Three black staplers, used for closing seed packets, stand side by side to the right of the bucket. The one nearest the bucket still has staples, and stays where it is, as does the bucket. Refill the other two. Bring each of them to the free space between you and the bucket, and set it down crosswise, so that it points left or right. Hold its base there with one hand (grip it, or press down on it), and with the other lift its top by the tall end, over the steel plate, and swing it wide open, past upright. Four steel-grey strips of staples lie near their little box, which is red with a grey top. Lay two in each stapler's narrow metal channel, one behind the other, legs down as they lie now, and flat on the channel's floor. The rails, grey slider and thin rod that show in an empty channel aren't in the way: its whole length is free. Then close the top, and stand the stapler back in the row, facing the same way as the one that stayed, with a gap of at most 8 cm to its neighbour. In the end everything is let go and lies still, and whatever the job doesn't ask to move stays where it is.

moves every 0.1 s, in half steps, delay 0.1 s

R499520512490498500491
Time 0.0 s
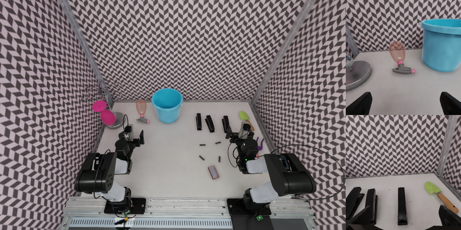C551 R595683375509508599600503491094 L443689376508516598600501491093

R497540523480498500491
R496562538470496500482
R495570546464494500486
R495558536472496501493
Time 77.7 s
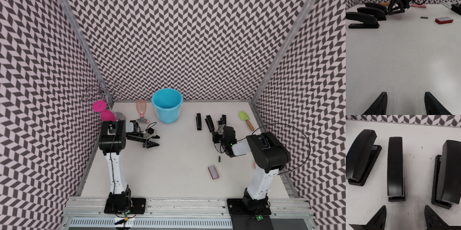C551 R573716387488555583599500515054 L478714369593537498498498400051

R479418524529496505500
R486416525529498505500
R491416525529500505500
R494416528529500505500
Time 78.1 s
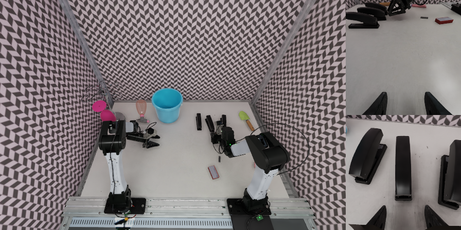C551 R570716386486555582599500517054 L478714369593537498498498400051

R495416529531500506500
R497414530531500506500
R497414530531500506500
R497420528529502505500
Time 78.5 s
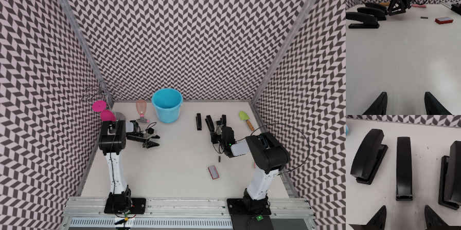C551 R570714387485554583598500518054 L478714369593537498498498400051

R497438523525502504500
R499462517518502503500
R500480510509500502500
R501490506
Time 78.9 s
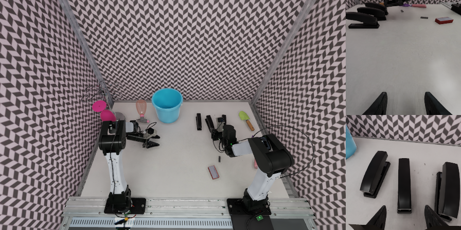C551 R569706389484545588598500518054 L478714369593537498498498400051

R500498503
hold
hold
hold
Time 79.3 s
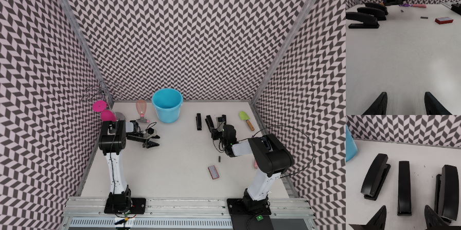C551 R569705390484544588598500518054 L478714369593537498498498400051

hold
R498514516
R494530534
R491548548
R489562547
R491558538
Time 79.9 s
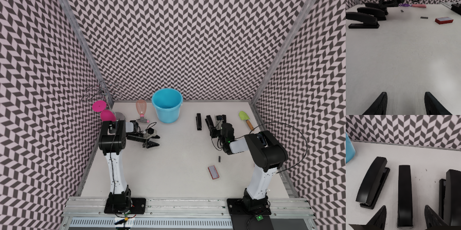C551 R568708395484543589598500518054 L478714369593537498498498400051

R493546532
R495538529
R496536522
R498536516
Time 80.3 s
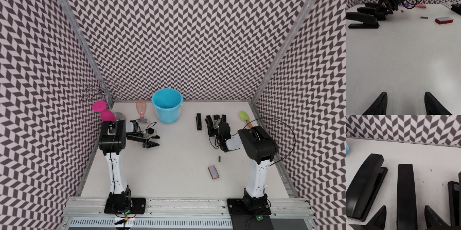C551 R567714401484543589598500518054 L478714369593537498498498400051

R498536509497500500493
R500536507497500500493
R500536507496500499495
R498536509
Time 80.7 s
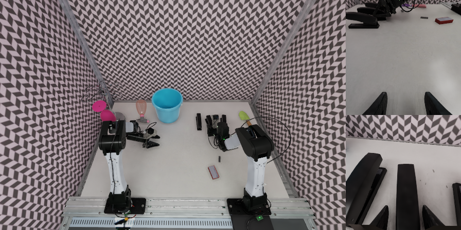C551 R566716403484542589598500518048 L478714369593537498498498400051

R500534507
R500532503
R502530497
R501526496
